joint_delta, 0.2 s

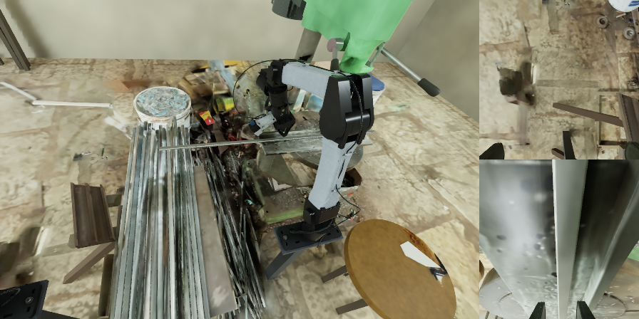R joints 7 108 90 -78 21 -80, 337 -418 54, -4 -37 -93, 100 -3 -3, 24. L joints 14 78 98 -84 6 11, 276 449 233, 45 0 -89, 1 -100 1, 92. Camera -181 -31 569, 60 -28 -75, -27 -95 14

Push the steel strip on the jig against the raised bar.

R505494527482507506508
